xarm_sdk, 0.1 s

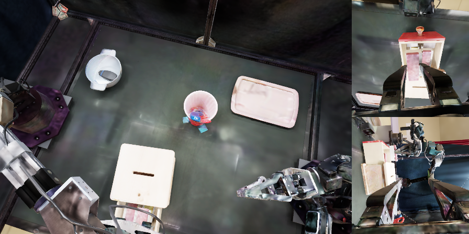R -73 -185 225, -50 87 -1, 0 1 100, 58. L -207 15 154, 1 -11 -99, -13 99 -11, 24. Camera -116 -45 723, 32 9 -94, 27 -96 0
right.set_servo_cartesian([-72.5, -184.8, 225.2, 90.6, -0.4, -150.3])
right.set_gripper_position(810)
left.set_servo_cartesian([-207.5, 15.0, 153.6, -173.5, -0.3, -172.6])
left.set_gripper_position(332)

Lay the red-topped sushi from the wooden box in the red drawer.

right.set_servo_cartesian([-72.6, -184.9, 225.3, 90.5, -0.5, -150.2])
right.set_gripper_position(801)
left.set_servo_cartesian([-205.8, 14.5, 153.6, -173.4, -0.3, -172.4])
left.set_gripper_position(174)
